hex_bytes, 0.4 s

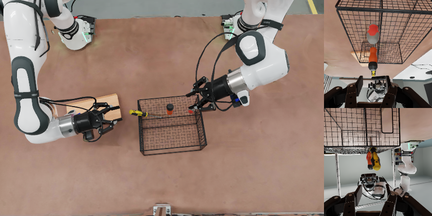R -196 780 273, 95 7 29, -29 -3 96, 52. L 100 741 309, -76 63 -12, 15 0 -99, 52. Camera 1040, -2 93 36, 100 2 0

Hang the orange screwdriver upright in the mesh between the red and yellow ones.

8008008008008008006BF8037F98047F480F7FD6A9
